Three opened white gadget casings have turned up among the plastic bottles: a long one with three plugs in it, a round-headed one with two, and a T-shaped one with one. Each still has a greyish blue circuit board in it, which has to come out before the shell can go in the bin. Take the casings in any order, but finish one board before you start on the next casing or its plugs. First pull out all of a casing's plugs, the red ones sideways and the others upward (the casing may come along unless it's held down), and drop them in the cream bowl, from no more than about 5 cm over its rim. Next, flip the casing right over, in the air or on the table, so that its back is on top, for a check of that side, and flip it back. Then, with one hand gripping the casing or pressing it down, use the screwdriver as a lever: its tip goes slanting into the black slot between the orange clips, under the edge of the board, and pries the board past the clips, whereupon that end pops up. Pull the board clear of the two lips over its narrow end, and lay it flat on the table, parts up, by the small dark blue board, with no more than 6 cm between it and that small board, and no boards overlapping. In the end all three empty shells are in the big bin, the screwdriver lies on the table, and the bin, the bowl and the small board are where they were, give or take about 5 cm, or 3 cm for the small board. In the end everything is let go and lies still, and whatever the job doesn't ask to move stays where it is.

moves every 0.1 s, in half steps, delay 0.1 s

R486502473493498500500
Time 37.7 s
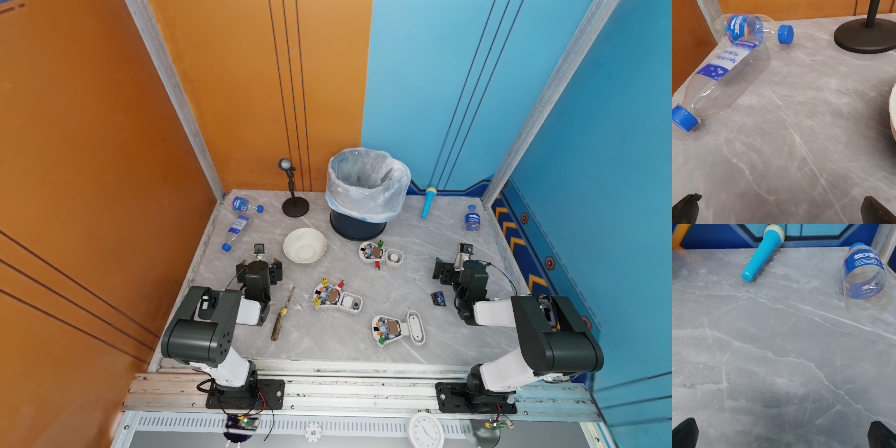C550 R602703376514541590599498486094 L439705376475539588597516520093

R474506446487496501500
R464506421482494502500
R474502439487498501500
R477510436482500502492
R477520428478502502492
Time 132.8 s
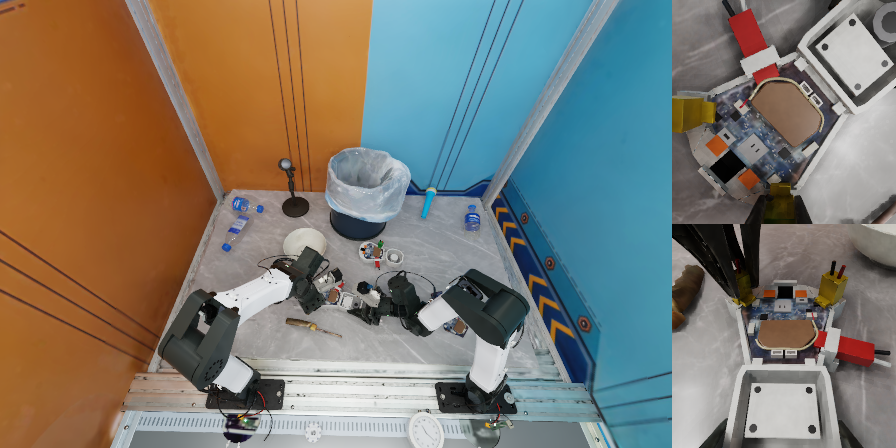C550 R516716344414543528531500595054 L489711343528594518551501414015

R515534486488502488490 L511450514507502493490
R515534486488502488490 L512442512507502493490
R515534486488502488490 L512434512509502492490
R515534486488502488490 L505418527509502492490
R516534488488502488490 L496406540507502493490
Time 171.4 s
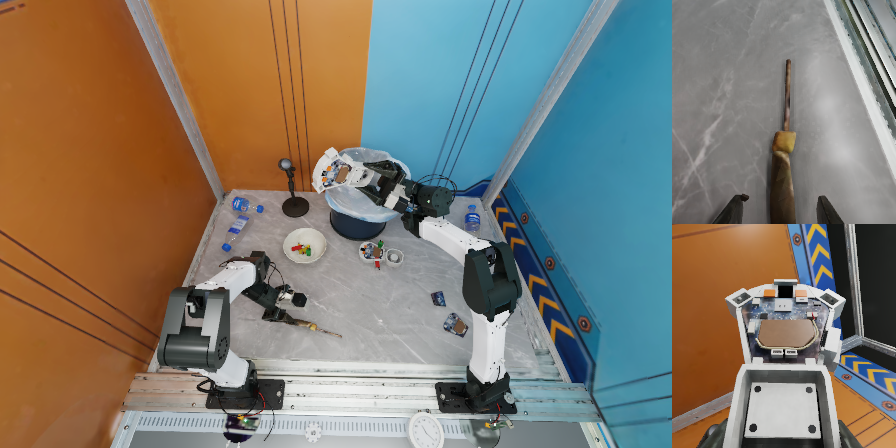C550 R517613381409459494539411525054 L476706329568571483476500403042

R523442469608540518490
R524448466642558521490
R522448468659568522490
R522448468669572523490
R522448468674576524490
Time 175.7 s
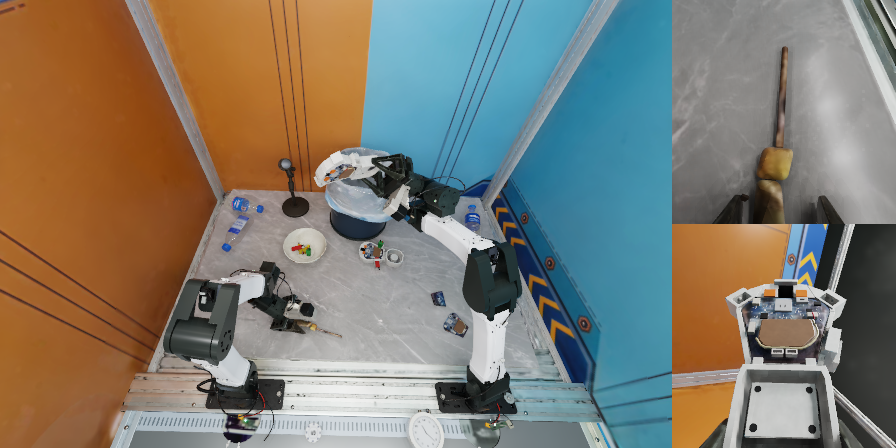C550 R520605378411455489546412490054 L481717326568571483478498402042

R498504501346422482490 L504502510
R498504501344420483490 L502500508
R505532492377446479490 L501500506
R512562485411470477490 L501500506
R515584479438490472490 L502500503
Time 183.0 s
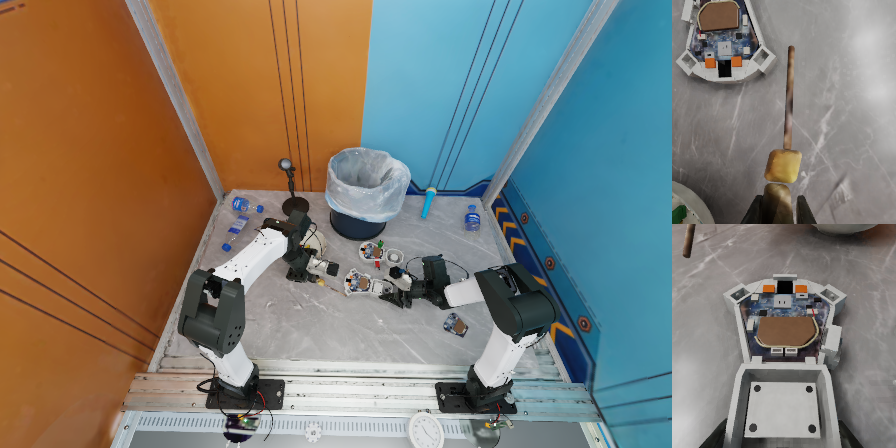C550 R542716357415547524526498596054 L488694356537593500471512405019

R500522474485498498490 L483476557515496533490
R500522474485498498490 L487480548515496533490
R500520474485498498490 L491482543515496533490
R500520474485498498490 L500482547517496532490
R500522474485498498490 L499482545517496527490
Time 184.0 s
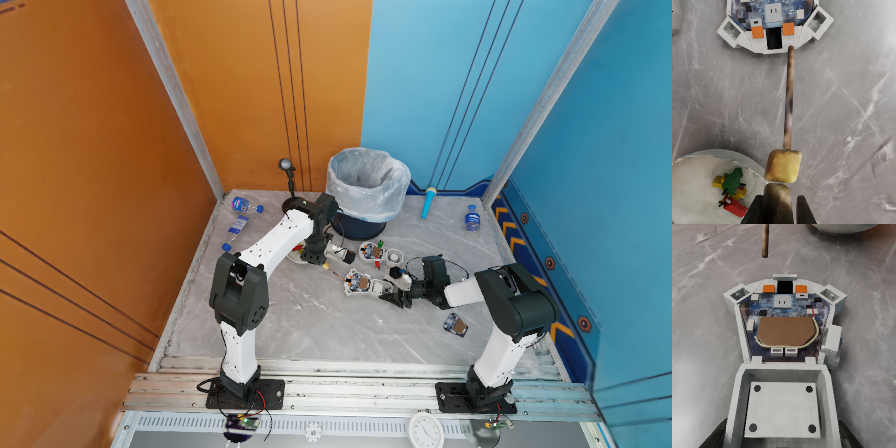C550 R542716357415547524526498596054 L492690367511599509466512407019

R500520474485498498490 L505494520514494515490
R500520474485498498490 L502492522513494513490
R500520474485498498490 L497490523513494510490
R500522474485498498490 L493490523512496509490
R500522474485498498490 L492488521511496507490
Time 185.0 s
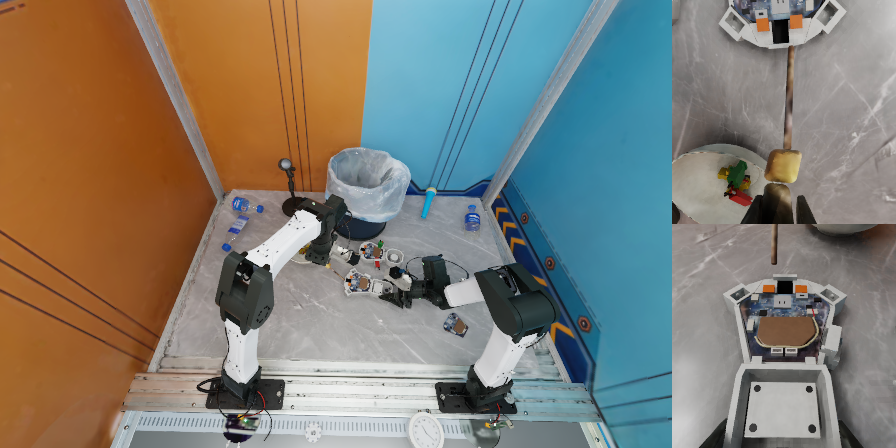C550 R542716357415547524526498596054 L493689368503599513467513407019

R500520474485498498490 L501498506
R500522474485498498490 L503498505
R501520476485498498490 L504498502
R500522474485498498490
R500520474485498498490
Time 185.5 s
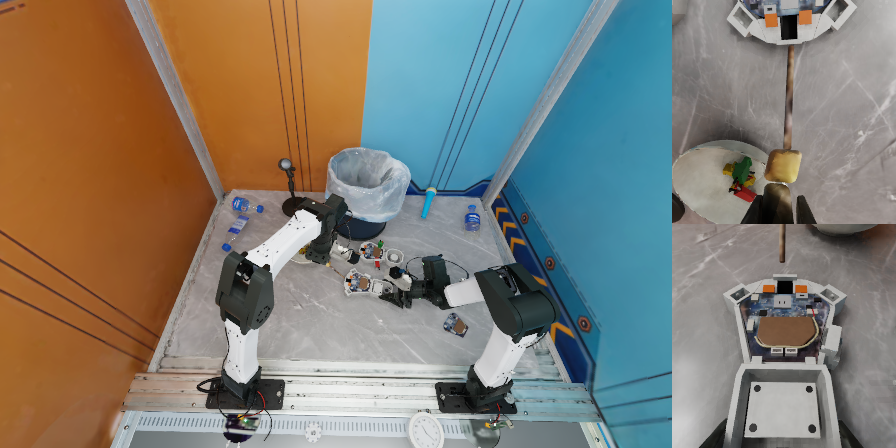C550 R542716357415547524526498596054 L493689369502599515468515407019

R500520474485498498490
R500522474485498498490
R500520474485498498490 L506502499
R500522474485498498490 L509504499498502501490
R500520474485498498490 L514506501
R500520474485498498490 L517508504498504501490
R501520476485498498490 L512514504
R501520476485498498490 L507518503495502503490
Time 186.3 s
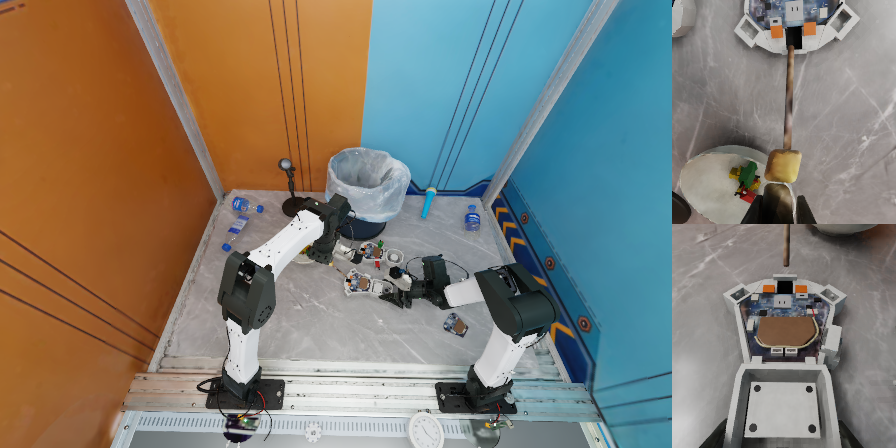C550 R542716357415547524526498596054 L495689370503599516466516407019

R500520474485498498490 L505520504495502503490
R500520474485498498490 L505520504495502503490
R501520476485498498490 L504522502495502503490
R501522476485498498490 L506522501495502503490
R501520476485498498490 L508520502495502503490
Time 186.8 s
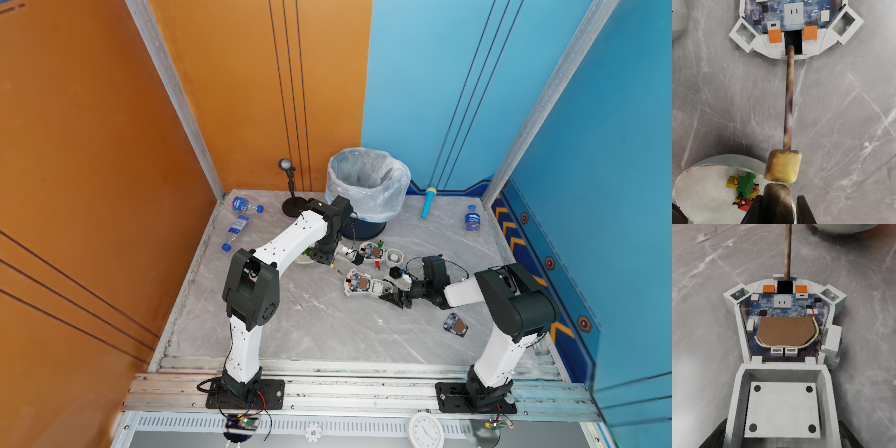C550 R542716357415546524526498596054 L496692370502599514466513407019

R500520474485498498490 L511518503495504503490
R501520476485498498490 L513518502495504503490
R501520476485498498490 L512518500497504502490
R501520476485498498490 L509514499
R501520476485498498490 L504510500
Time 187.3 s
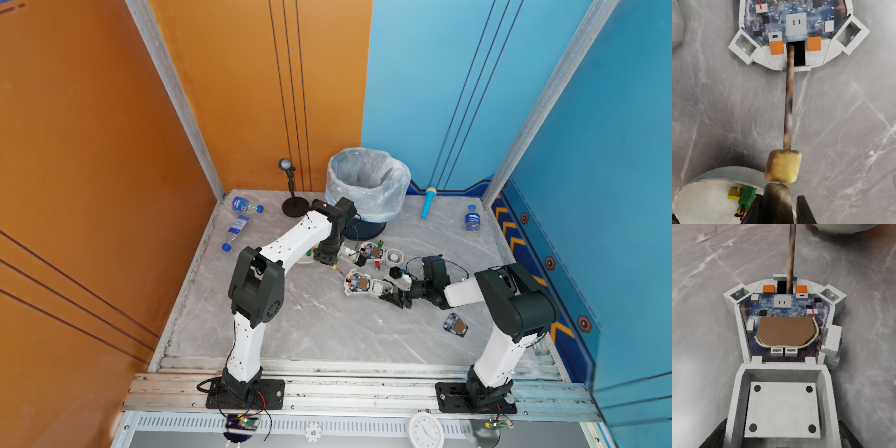C550 R542716357415546524526498597054 L499694370501599512464512407019

R501520476485498498490 L500510500
R501520476485498498490 L500510500
R501520476485498498490 L500510500
R501520476485498498490 L500508500
R501520476485498498490 L500504500
R501520476485498498490
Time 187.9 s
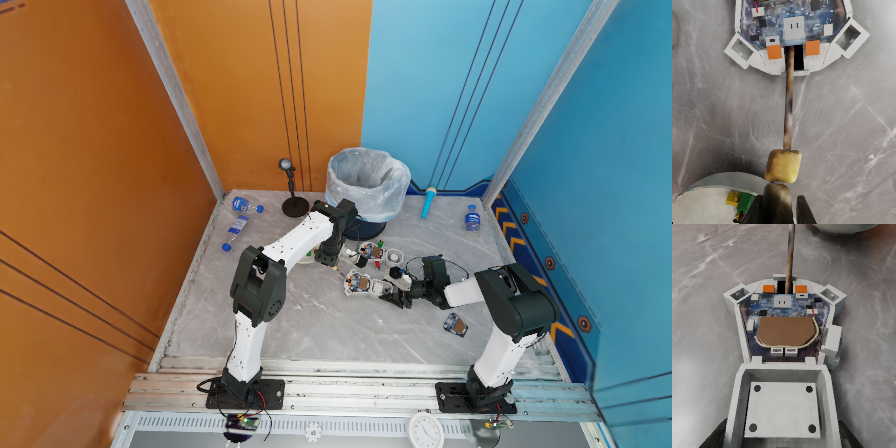C550 R542716357415546524526498597054 L499696370501599512464511408019

R501520476485498498490
R501520476485498498490
R501520476485498498490 L494508499496500490490
R501520476485498498490 L491514501495498480490
R501520476485498498490 L491522496492498472490
R501520476485498498490 L485520498492498467490
R500520477486498497490 L485512498495498465490
R500520477487498498490 L483512499495500465490
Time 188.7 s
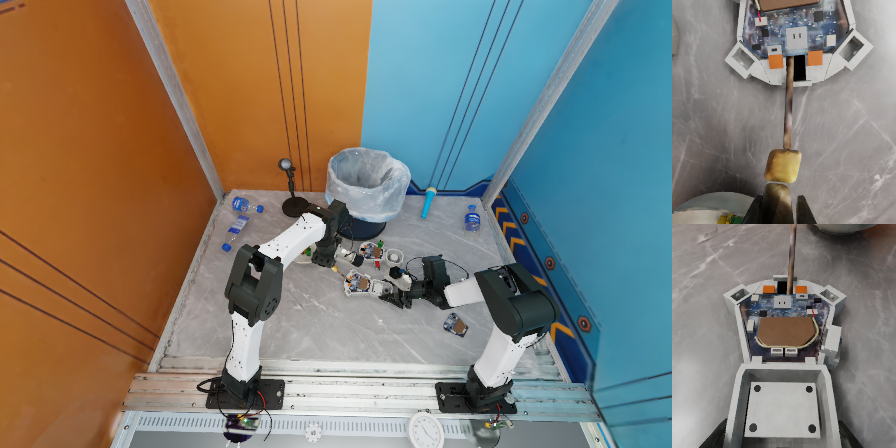C550 R542716356415547524526499596054 L499700371514599507466511407019

R500520477487498498490 L482510497496500467490
R501520478487498498490 L483510496497500469490
R500520477486498497490 L483510496499500472490
R501520476486498497490 L485510495499498472490
R501520478487498498490 L485512495497498472490
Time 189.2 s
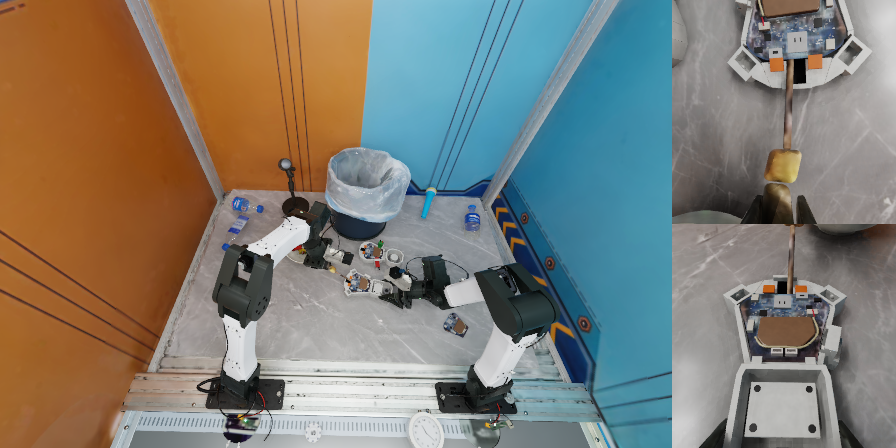C550 R542716356415547524526499596054 L496703371533594504470514406019

R500520477487498498490 L485514495497498472490
R500520477487498498490 L485514495495498473490
R500520477487498498490 L486514492495498473490
R501520476486498497490 L489510493497498480490
R501520476486498497490 L489510493497498480490
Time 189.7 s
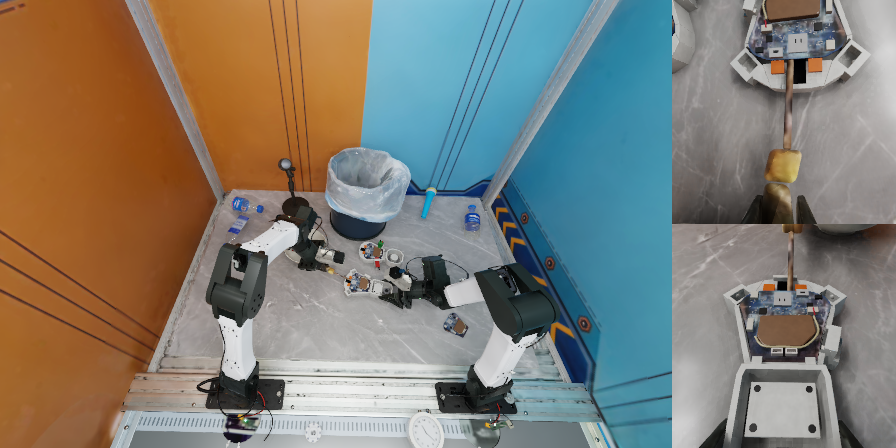C550 R542716356415547524526499596054 L495706371548588501474516405019

R501520478487498498490 L487512494499498479490
R503520477486498497490 L489510493498498482490
R501520478487498498490 L491506494499500487490
R501520478487498498490 L491502494500500493490
R501520476486498497490 L493502493
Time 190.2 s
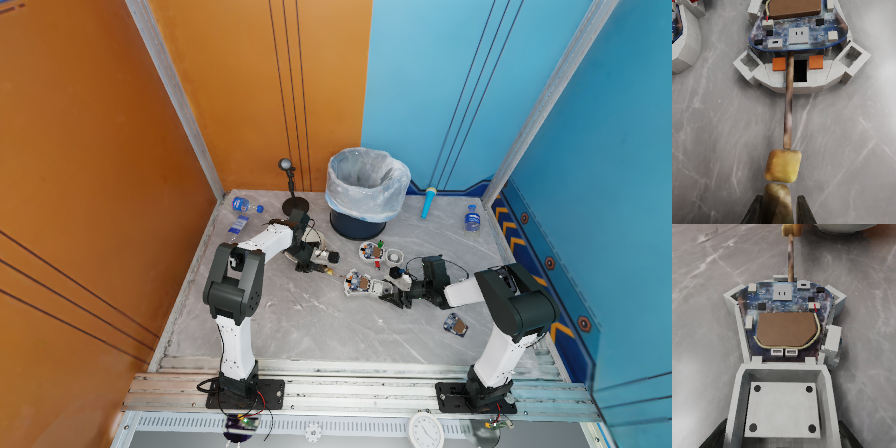C550 R542716356415547524526499596054 L494708371556583501476517404019

R501520478487498498490 L495502491
R501520478487498498490 L494502490
R501520476486498497490 L495500491
R501520478486498497490 L495500491
R501520478486498497490 L496498493
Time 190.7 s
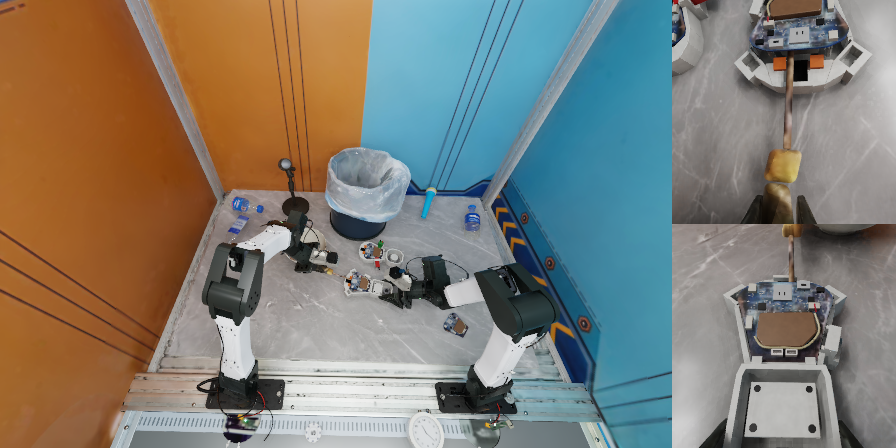C550 R542716356415547524526499597054 L493708371558581501477519405019

R501520478487498498490 L496498493
R501520478487498498490 L497498495
R503520477486498497490 L498498497
R501520478486498497490
R501520478486498497490
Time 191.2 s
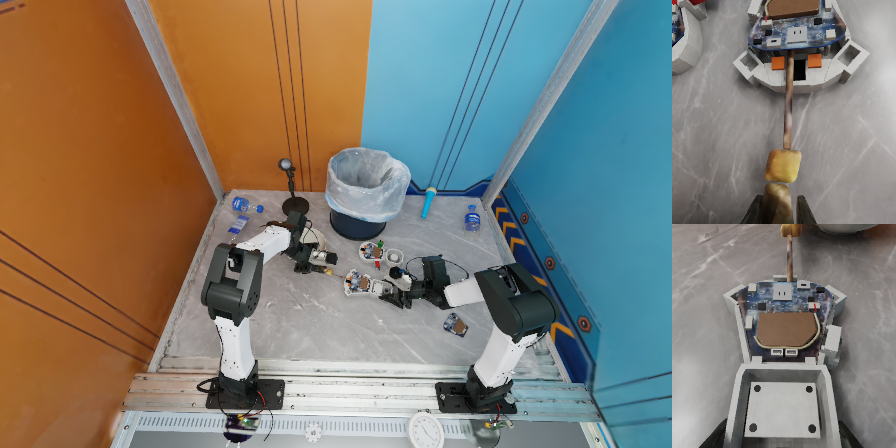C550 R542716356415547524526499597054 L493708371559581502477519405019

R501520478486498497490
R501520478486498497490
R501520478486498497490
R501520478486498497490
R503520477486500497490
R503520477486500497490
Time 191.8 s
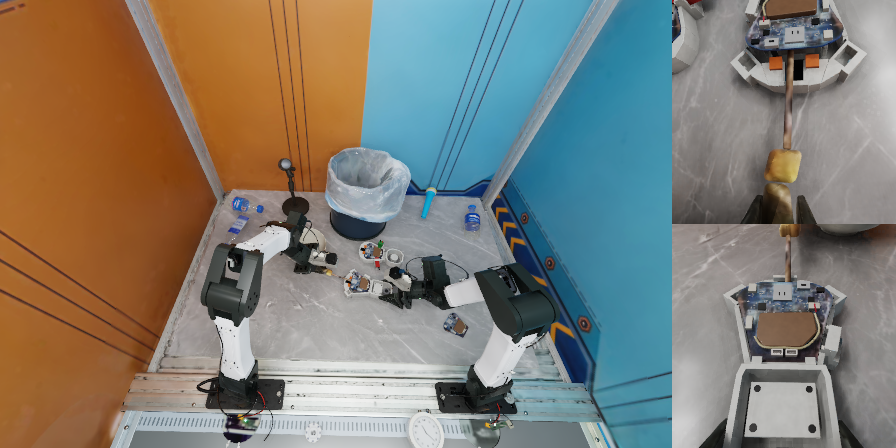C550 R542716356415546523526499597054 L493708370558581501477518404019

R502520480486500497490
R502520480486500497490
R502508492491500496490 L485490507502500503490
R503496505494502494490 L471482511
R503496505494502494527 L449472517501500497490
R502496503495502496527 L432464523501500490490
R502492503496504498524 L424476514497494483490
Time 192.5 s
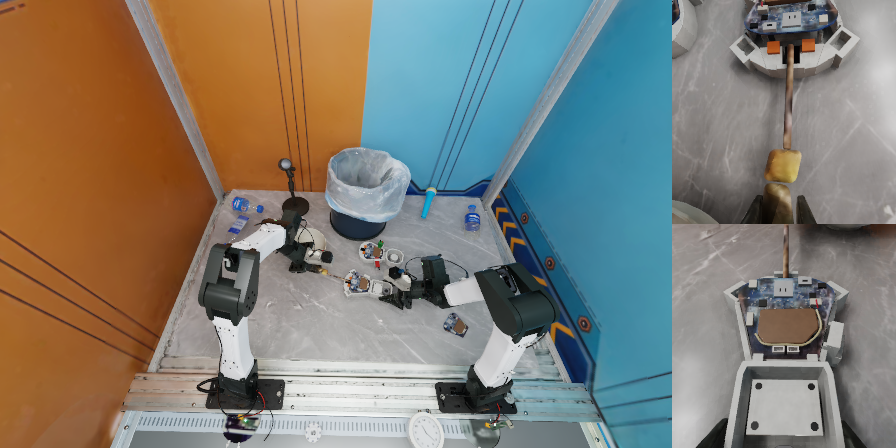C550 R542717355415548521524501597068 L487707371557582500478515404019

R503484517502506499500 L428494497490492480490
R503484517499506498500 L448504485486492478490
R499462517498506489500 L455516476484492477490
R495440519496506482500 L453526470481490477490
R494426520495508477500 L453530470481488477490
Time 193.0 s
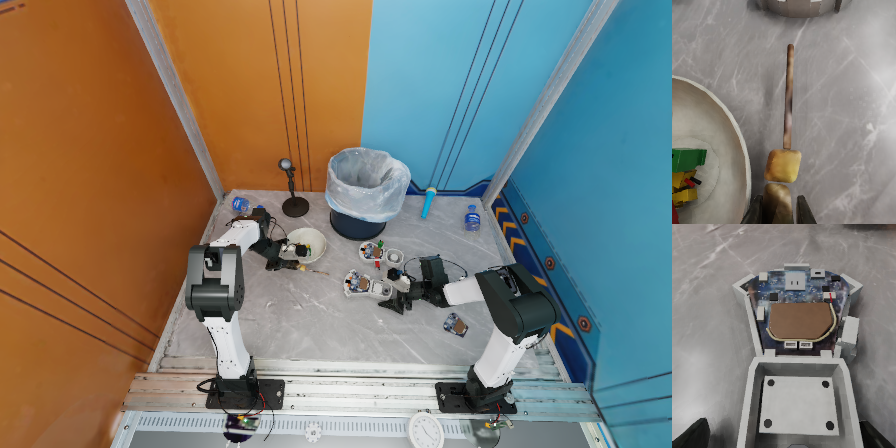C550 R542717354417553518523503597081 L469706372561580503489512401019

R478422530500506474500 L450540472478486476490
R466426540504504472500 L452546471478484476490
R449436543502504466506 L471548476482490478490
R444440546502506461506 L490544480486494481490
R462452542505508474500 L510530489491500482490
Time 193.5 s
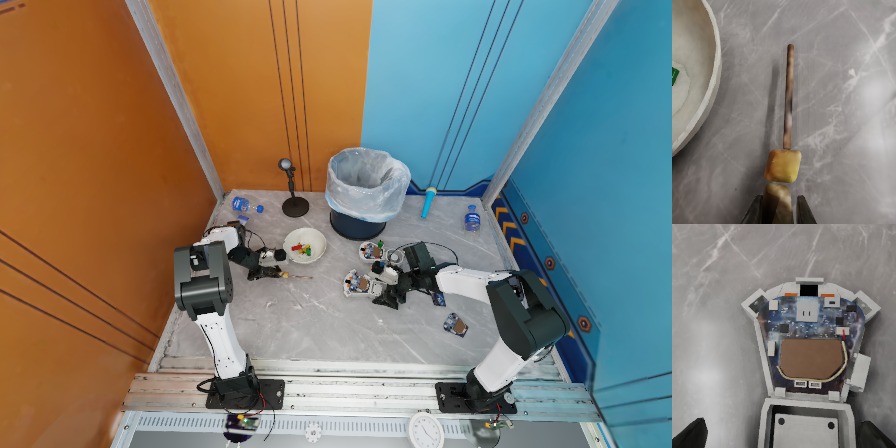C550 R535710354431571512521504598085 L455712367565576503501503400019

R469462540500510474500 L519524493494500483490
R474468537499512475500 L520522495495500484490
R463458546503512477500 L518522496496500486490
R465452543508510490500 L518520498496500486490
R474454537507510493507 L518518498496500486490
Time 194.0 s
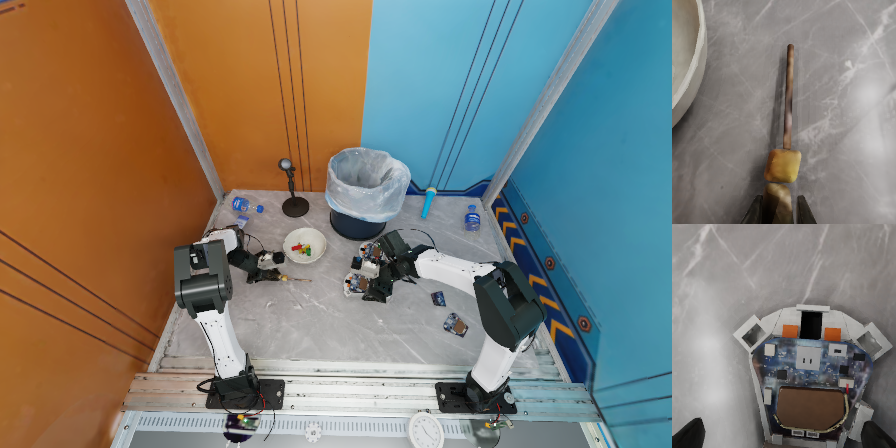C550 R528709356448585507520504598086 L455715366566575502501502400019

R477456540507510493507 L518518498496500486490
R471454544509510495500 L518516498496500486490
R465450543511508498500 L518516498496500486490
R466450540510508501500 L515514498495500489490
R467450541510510501500 L512506500498500492490
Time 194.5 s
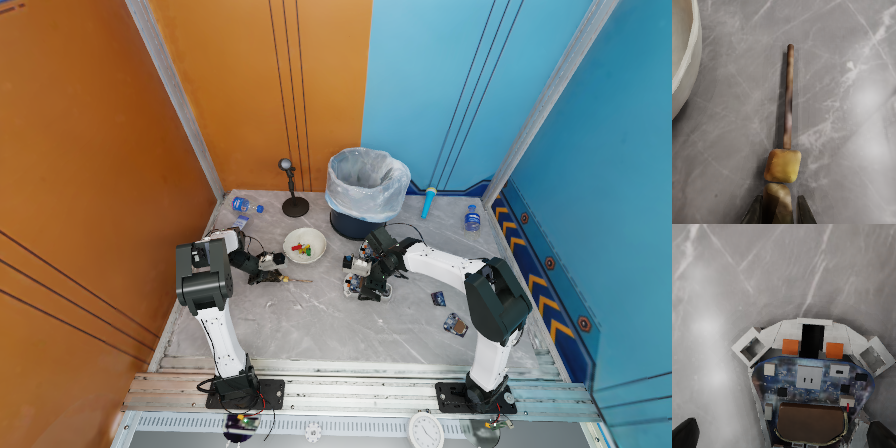C550 R525708356459591505521504598093 L456717366568573501501500400019

R467452541510510501500 L508500502
R471452541512508504500 L504498502
R476454538512508509500
R481454538512508512500
R479454539513508513500
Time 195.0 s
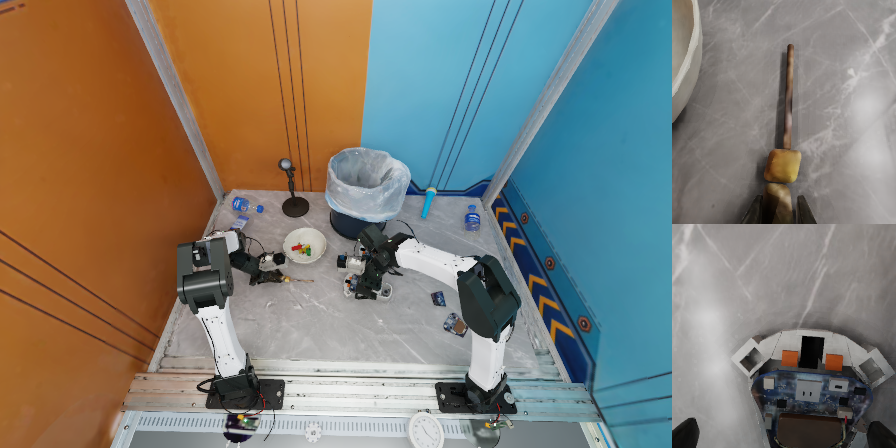C550 R523708357465594503521504598093 L457717366571571501501500400019

R476452541514508515500
R474452542514508515500
R478458537514508515500
R483470527510506513500
R491482515507504507500
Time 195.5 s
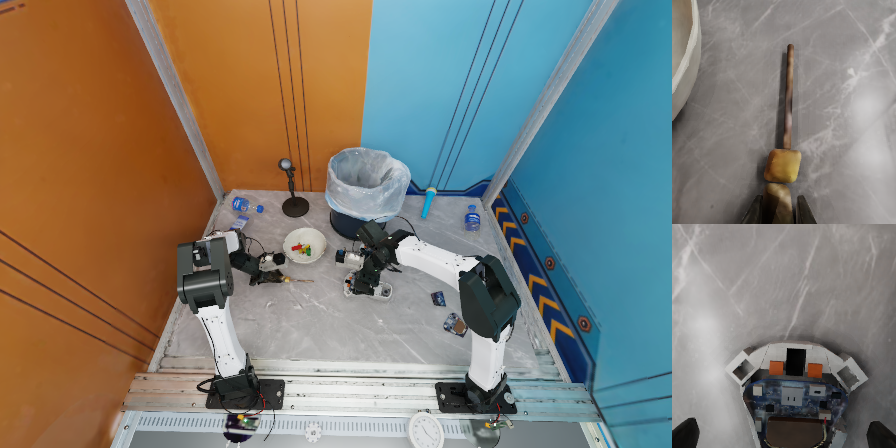C550 R521705360462592507523502597093 L457717366571571501501499400019

R495484508505502504500
R497486507
R498486504
R499486503
R499488503
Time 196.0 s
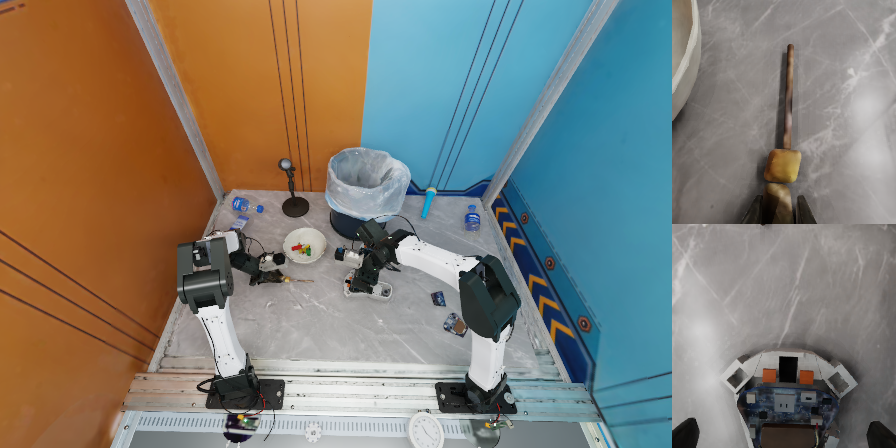C550 R520704361461592509524501597093 L457717366571571501501499400019

R501490502
R500492500
R502496499
hold
hold
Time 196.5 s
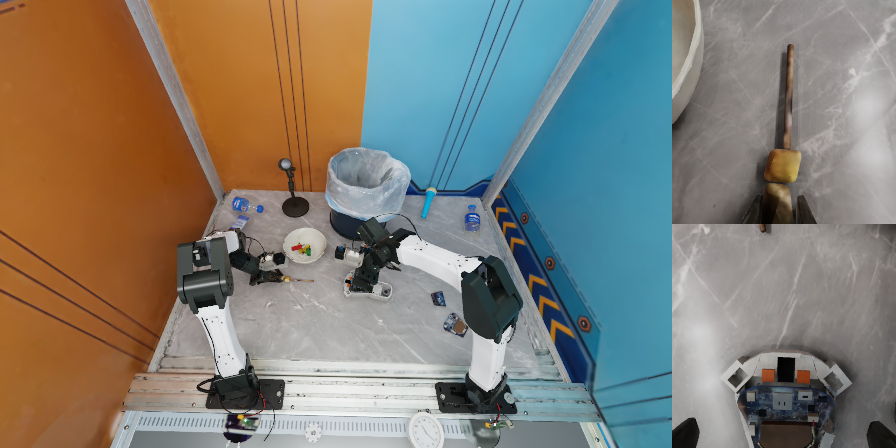C550 R520702361460591510525500597093 L457717367571571501501500400019

hold
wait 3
R498520501500502500500 L499500498501500502528
R497536502500504500500 L499500498501500502528
R497546502 L499502498501500502522
R501556497
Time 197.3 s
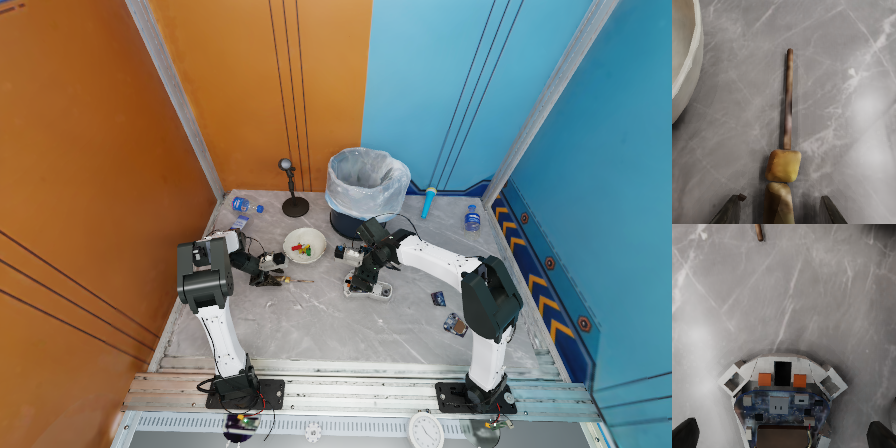C550 R519703362459590512525499597093 L457717366571571501501499400045

R501556497496504498500 L492472498502504511505
R502554496495504496500 L486446497504508518505
R502550496495502496500 L486436499505508520500
R503550493492502495500 L506432499508512525514
R505550492491502494500 L522446494505512527514
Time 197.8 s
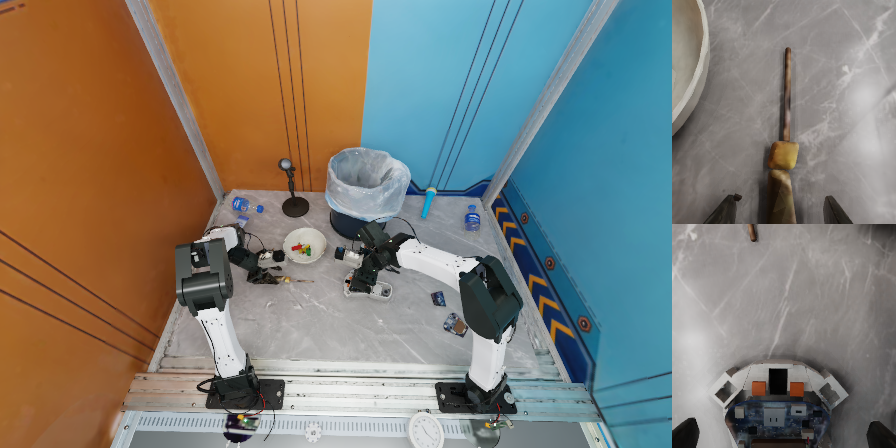C550 R519705363457589514526497597093 L455712367566575500499500400053

R505552490491502494500 L530460488503512528507
R507552489491502494500 L524468493502508527517
R507550489491502494500 L515470498503504524517
R507548489490502492500 L509472504505502520508
R505546490491502494500 L509474504506500517500
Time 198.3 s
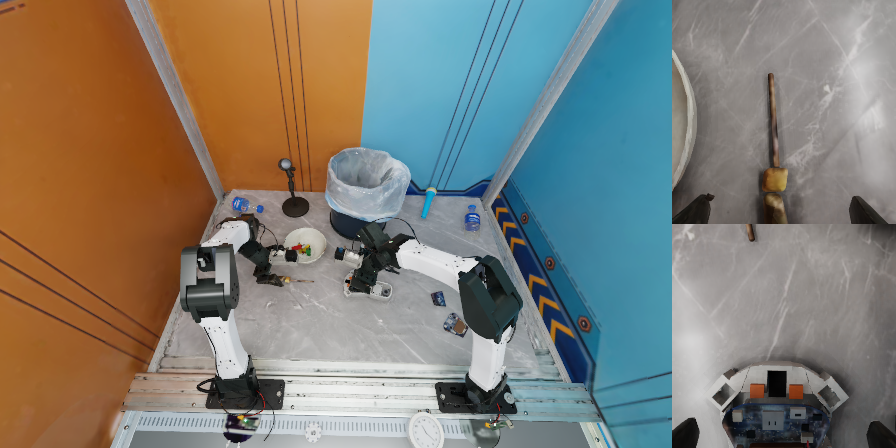C550 R519706363457589514526497596093 L461707365554584494489500401080

R505540490491500494500 L508474505507500515500
R505526492495500496500 L508472505507500515500
R501508497 L510472505507502515500
L509472506507500512500
L504474507508500509500
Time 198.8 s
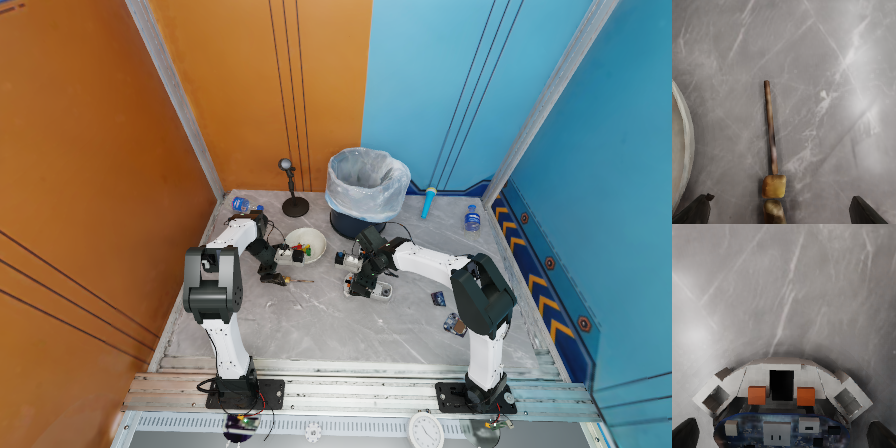C550 R520711362460591511527500596093 L464706365547588493486499401080

L497476507509498506500
L495478508508498505500
L498478508509498504500
L498478508508498502500
L498480508508498502500
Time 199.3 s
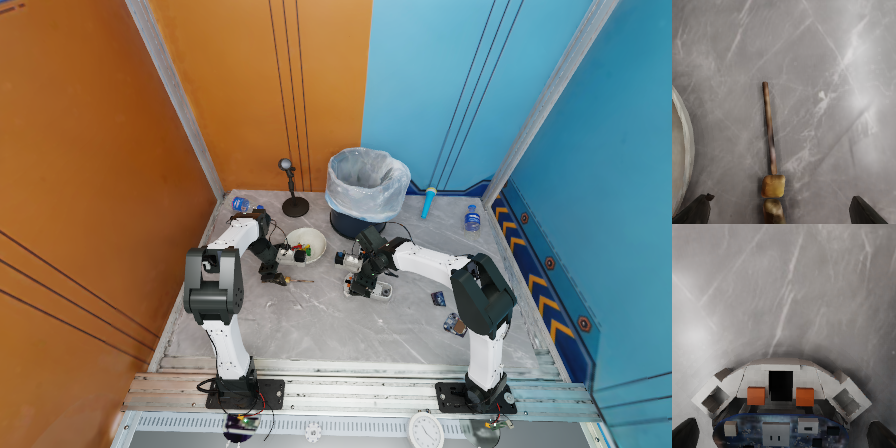C550 R520711362460591511527500596093 L464705364545589493486499401080

L500488507
L499498503
hold
hold
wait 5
R500498500500500500473
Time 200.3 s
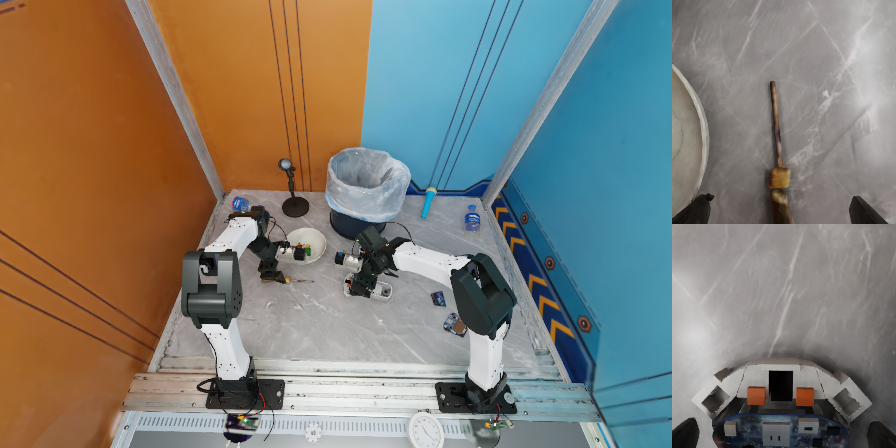C550 R520711362460591511527500596093 L464703365544590496487502401080

R500498500500500500473
R500500500500500500486
R500498500500500500494
R500498500500500500494
R500498500500500500494
R500500500500500500504
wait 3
R492496502
R483494503
R478484506
R473474510
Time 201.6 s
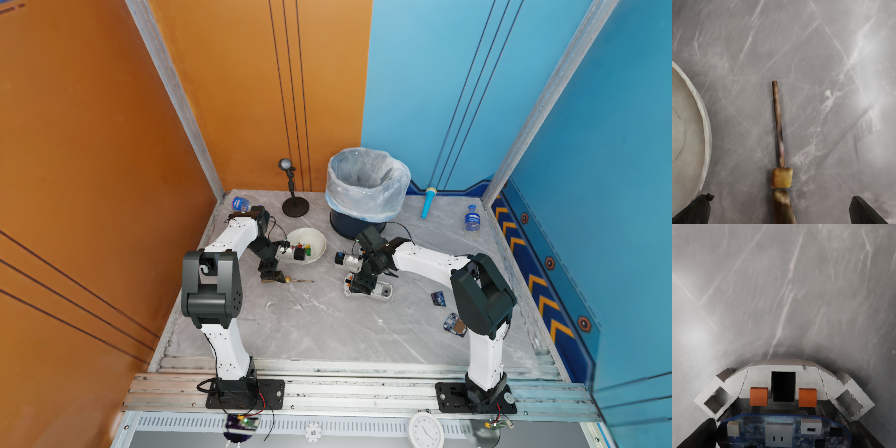C550 R520711362460591511527500596072 L464703366544590497487503401080

R480458510
R494446509
R526462508497502495500 L530502496499502503500
R555476509496502493500 L560502491500502507500
R570482511498502492500 L579502491501504509500
